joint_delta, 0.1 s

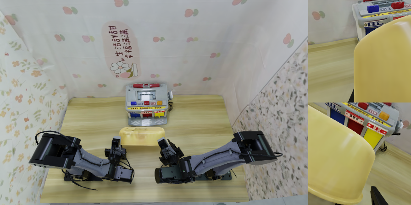R joints 98 73 28 -25 68 49, 120 -89 99, 89 26 -37, 39 -86 33, 30. L joints -98 86 19 -29 -78 -91, 150 146 66, 97 -11 -20, -13 -99 -10, 3. Camera -163 -25 898, 55 -1 -84, -1 -100 0

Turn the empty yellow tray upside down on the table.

R480365614269273235519 L499503505484497491497
